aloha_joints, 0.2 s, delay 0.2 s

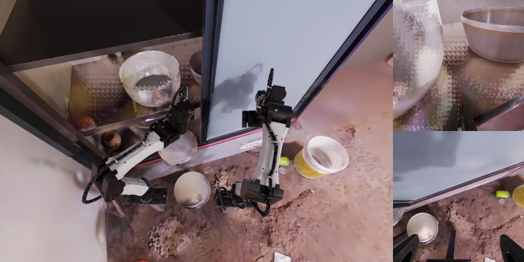R joints -13 76 99 -84 -6 -11, 272 -275 760, 49 -2 -87, -1 -100 1, 94. L joints -43 74 66 -11 -40 -10, 361 42 777, 97 -2 -25, -3 -100 -4, 5. Camera -173 -33 1393, 52 2 -85, 3 -100 0
[-0.745, 1.299, 1.158, -0.186, -0.702, -0.173, 0.06, -0.221, 1.325, 1.725, -1.464, -0.098, -0.196, 1.00]

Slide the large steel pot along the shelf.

[-0.695, 1.374, 1.215, -0.061, -0.710, -0.125, 0.05, -0.221, 1.325, 1.725, -1.464, -0.098, -0.196, 1.00]
